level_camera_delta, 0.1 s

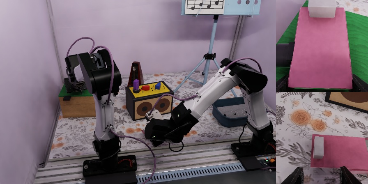R 63 623 694, -37 59 72, 82 -14 55, 34. L -305 533 929, -33 61 72, 91 0 42, 52. Camera 688, 0 52 85, 100 -1 0

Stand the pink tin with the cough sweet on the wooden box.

R500500500500500500501 L499501499500500500520
